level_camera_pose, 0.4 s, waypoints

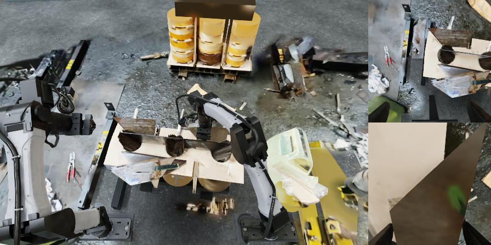R 77 867 518, 5 100 5, 14 -6 99, 83. L -367 576 375, 2 88 47, 100 -2 0, 92. Camera 889, -2 83 56, 100 3 0
R519717380505600505514494599083 L408644344502588547600498500092

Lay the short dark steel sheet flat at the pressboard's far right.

R517716381506599508514491599074
